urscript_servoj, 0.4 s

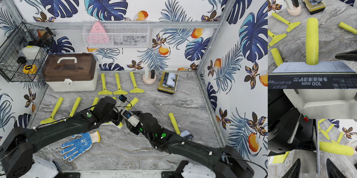R joints 48 66 31 11 8 -21, 263 -47 163, 71 58 -41, 71 -60 38, 50. L joints -48 86 58 -12 -2 -3, 297 -9 151, 54 -53 -66, -69 -72 1, 23. Camera -128 -61 883, 62 -1 -78, -1 -100 0
servoj([0.8422, 1.1474, 0.5362, 0.1915, 0.1461, -0.3751]) # right
rq_move(116) # right
servoj([-0.8312, 1.5070, 1.0103, -0.2168, -0.0418, -0.0494]) # left
rq_move(192) # left

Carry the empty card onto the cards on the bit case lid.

servoj([0.8383, 1.1541, 0.5496, 0.2129, 0.2119, -0.3753]) # right
rq_move(117) # right
rq_move(255) # left
